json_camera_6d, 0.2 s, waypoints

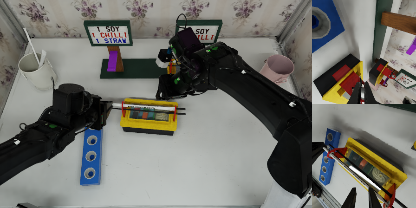R 18 -25 667, -50 33 80, 82 -13 56, 17. L -153 2 704, 43 -28 86, 5 -94 -33, 4. Camera 717, 0 -49 -87
{"right": {"position": [0.018, -0.025, 0.667], "rotation": [-0.291, -0.934, 0.209, 0.817, -0.129, 0.562], "gripper": 0.017}, "left": {"position": [-0.153, 0.002, 0.704], "rotation": [-0.903, -0.189, 0.386, 0.053, -0.941, -0.334], "gripper": 0.004}}

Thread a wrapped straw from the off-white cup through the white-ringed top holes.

{"right": {"position": [0.018, -0.025, 0.667], "rotation": [-0.292, -0.933, 0.210, 0.817, -0.129, 0.562], "gripper": 0.017}, "left": {"position": [-0.144, 0.002, 0.706], "rotation": [-0.904, -0.194, 0.382, 0.061, -0.941, -0.333], "gripper": 0.000}}
